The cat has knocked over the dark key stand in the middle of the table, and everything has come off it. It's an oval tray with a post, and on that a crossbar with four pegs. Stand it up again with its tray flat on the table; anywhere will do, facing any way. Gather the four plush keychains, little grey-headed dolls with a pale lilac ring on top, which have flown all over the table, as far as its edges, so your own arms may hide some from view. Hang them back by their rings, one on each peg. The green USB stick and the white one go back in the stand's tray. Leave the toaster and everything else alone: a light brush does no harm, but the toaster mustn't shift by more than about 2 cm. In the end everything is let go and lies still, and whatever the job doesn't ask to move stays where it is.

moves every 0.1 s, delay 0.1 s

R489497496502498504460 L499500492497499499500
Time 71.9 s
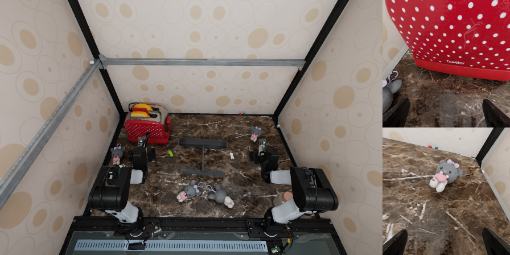C550 R605705385519546587596475492095 L431702386478542588597513519095

R477494491504496509460 L499500483494499497500
R465489487506494514475 L499491479494498496500
R459480486509493518494 L500484478495498495500
R469480491509495515500 L500488484496499496500
R469483489507495517500 L499491483494499496500
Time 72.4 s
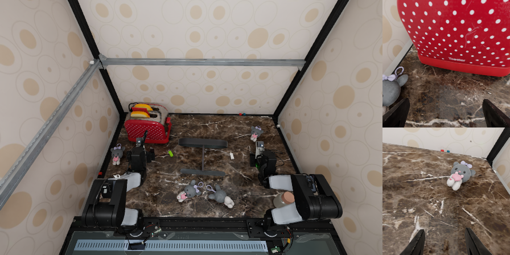C550 R595703381509544589599485497051 L431698381478544587597511520095

R466486486506494518500 L499490482493499495500
R469487487505494517500 L499487485495498496500
R467484487505494518500 L498482485496498495500
R465483487505494520500 L498482483495498495500
R468486487504494518500 L498483484495498496500
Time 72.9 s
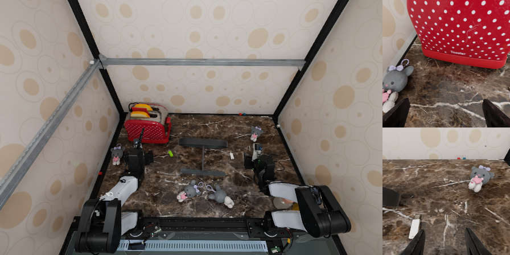C550 R583698376494538592600504505051 L431694374478551583598508520095

R467487485503494518500 L498481482495497496500
R466488484503494520500 L498482480494497495500
R470489486503494517500 L498485482495498496500
R470488486503495519500 L498481479495498495500
R467484486503495521500 L498480475493497494500
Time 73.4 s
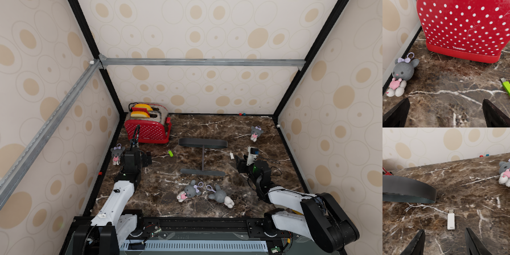C550 R569696369477534591596523515051 L431688367479556580598505522095

R473483490503496517500 L498482480495497495500
R473486491502497518500 L498480479495497495500
R471491490500496518500 L498484475493497495500
R474494491500496516500 L498485478494498496500
R471495491499495517500 L499482479496498496500
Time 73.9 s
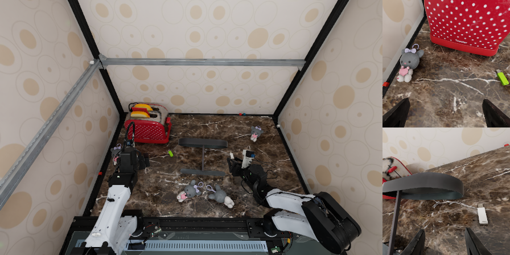C550 R555695364461529588588542525051 L431683359480562576597502524095

R468492492499495519500 L499483479495498496500
R471490493500495517500 L499486483496498496500
R468488496501495519500 L499487489498498497500
R467485499501494520500 L499492494
R466486499501494519500 L499493497
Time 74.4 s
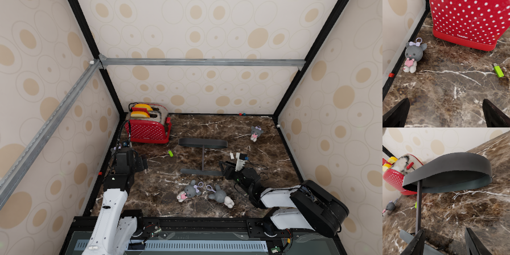C550 R543697359449527582577557529051 L430679353481567572597500525095

R467481504502493519500 L499491501
R468476509504494520500 L498490503503499500500
R470478510504494518500 L498490504504500501500
R474480507503494516500 L498489505504500501500
R482480504504495512500 L498490505504499501500
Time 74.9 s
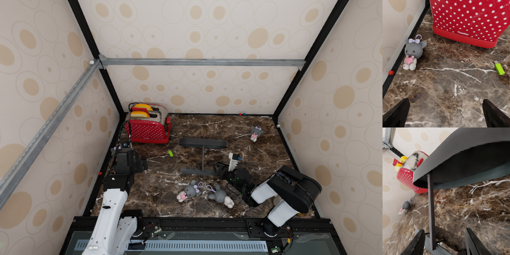C550 R533699360440521577565569531051 L430680352481568571597500525095

R486482506503496511500 L498490505504499501500
R488487507502497509500 L498489504504499501500
R488491509501497508500 L498490504504499501500
R489492509501497508500 L498490503503499501500
R490492509501497508500 L497490503503499501500
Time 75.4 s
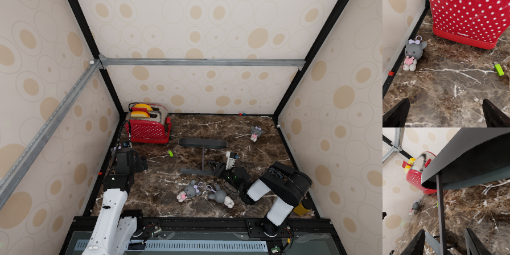C550 R528697361435517574558574534051 L430680353481568571597500525095

R493491508502498507500 L497490503504499501500
R496490507502499505500 L498489503504499501500
R497489505503500504500 L498490503504499501500
R499489504503500503500 L498491504503499501500
R500490503503501503500 L497491503503499501500
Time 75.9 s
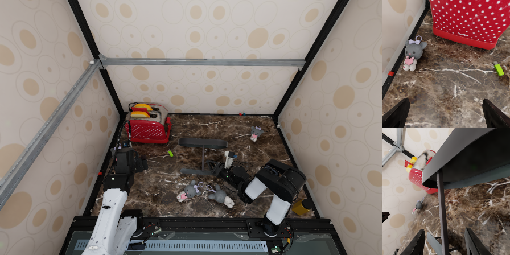C550 R527698362433515573554577534051 L430680353481568571597500525095

R500490503503501502500 L498491503503499501500
R500490503503501502500 L498490503504499501500
R500491503503501502500 L498490503503499501500
R500491502503500502500 L497490503503499501500
R500491502503500502500 L498490503503499501500
R500491502503500502500 L498490503504499501500
R500491503503501502500 L498489503504499501500
R500490503503501502500 L497490503503499501500
R500491503503501502500 L498491503503499501500
R500491502503500502500 L498490503503499501500
R500490502503500502500 L498490503504499501500
R500491502503500502500 L497490503503499501500
R500491503503501502500 L498490503503499501500
R498485506505503500500 L498490503503499501500
R495478509507506497500 L498489503504499501500
R493478510506508492500 L497489503504499501500
R492481510505510487500 L498490503503499501500
R495491510503511484500 L498490503503499501500
R499502510500513482500 L498490503503499501500
R497511516499510485500 L497489503504499501500
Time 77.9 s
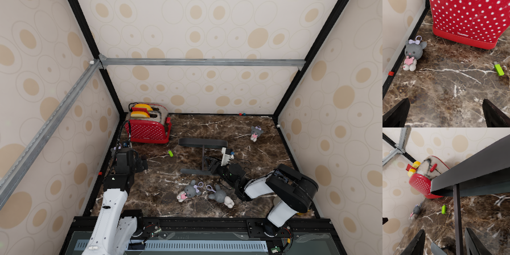C550 R523691364439516578563569535051 L430680353481568571597500525095

R494512522499507490500 L497490503504499501500
R491509528501504494500 L498490503503499501500
R489509527501503496500 L498490503503499501500
R493504521501503498500 L498490503503499501500
R493499519 L498490503504499501500
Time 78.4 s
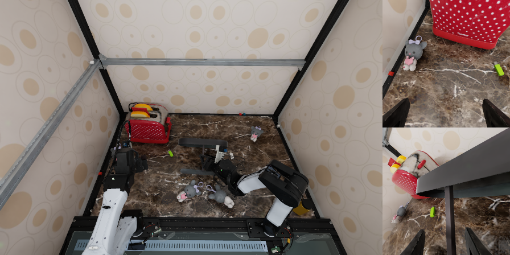C550 R518696371445524580572563531051 L430680353481568571597500525095

R494498518 L498490503504499501500
R494500518 L497490503503499501500
R495501516 L497491503503499501500
R496500512 L498491503503499501500
R497499509 L498490503503499501500
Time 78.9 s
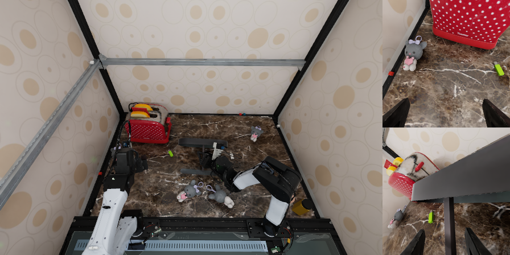C550 R516697375446523581572563530051 L430680353481568571597500525095

R498498507 L498490503503499501500
R499501505 L498490503504499501500
R500504503500500498500 L498489503504499501500
R501506501499500498500 L497490503503499501500
R501506500498500498500 L497491503503499501500
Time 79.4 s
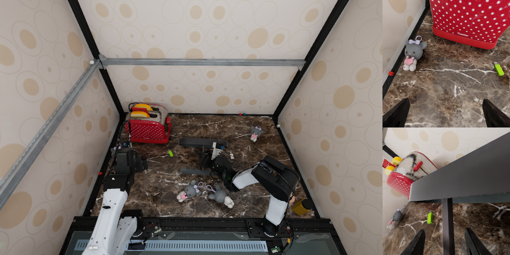C550 R516697376446524581572562530051 L430680353481568571597500525095

R502505500 L498490503503499501500
R502505500 L498490503504499501500
R501503501 L498490503503499501500
R501502501 L498490503503499501500
R501502501 L498490503503499501500
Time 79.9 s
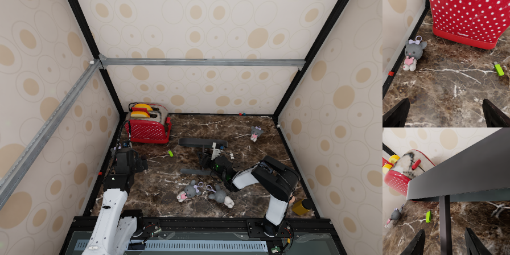C550 R516698376447525581573562529051 L430680353481568571597500525095

L497490503504499501500
L497489503504499501500
L498490503503499501500
L498491503503499501500
L498490503503499501500
L498490503504499501500
L498490503503499501500
L497490503503499501500
R500500501500500500460 L497490503503499501500
R500500501500500500460 L498490503504499501500
R500500501500500500469 L498490503504499501500
R500500501500501500488 L498490503503499501500
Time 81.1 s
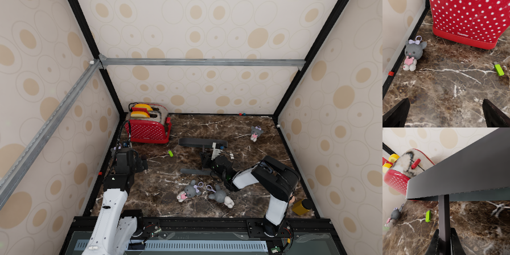C550 R516699376446526580573561529013 L430680353481567571597500525095

R500500501500501500489 L498491503503499501500
R500500501500501500489 L498490503503499501500
L497489503504499501500
L497490503503499501500
L498490503503499501500
L498490503503499501500
L498490503504499501500
L498490503504499501500
L498490503503499501500
L497491503503499501500
L497490503503499501500
L498490503504499501500
L498490503503499501500
L498490503503499501500
